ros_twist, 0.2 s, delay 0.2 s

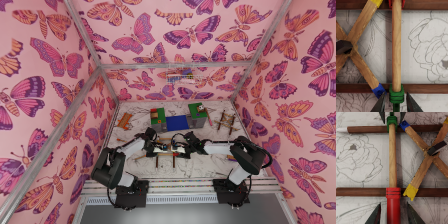R 195 10 28, 1 67 -74, 100 -3 -1, 35. L 199 160 32, -2 -34 -94, -100 5 0, 27. Camera -121 73 886, 64 0 -77, -2 -100 -1

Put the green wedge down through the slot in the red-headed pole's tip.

right_twist: {linear: {x: 0.061, y: -0.138, z: 0.092}, angular: {x: -0.04, y: 0.22, z: -0.54}}
right_gripper: {position: 0.036}
left_twist: {linear: {x: 0.076, y: 0.080, z: 0.138}, angular: {x: -0.17, y: -0.02, z: 0.41}}
left_gripper: {position: 0.027}
